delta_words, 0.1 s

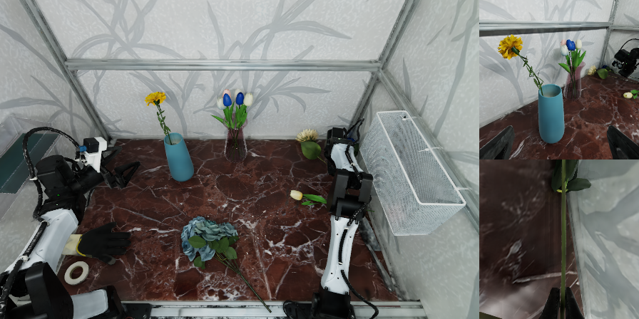R 452 853 631, 58 81 10, 81 -56 -19, 3. L -343 586 494, 65 10 76, 76 -2 -65, 95. Camera 885, 0 77 64, 100 0 0

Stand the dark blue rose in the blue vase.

R left 17 up 37 near 1 tipaway 11 cw 1 tipright 4 close 3 L right 0 tipaway 0 open 1
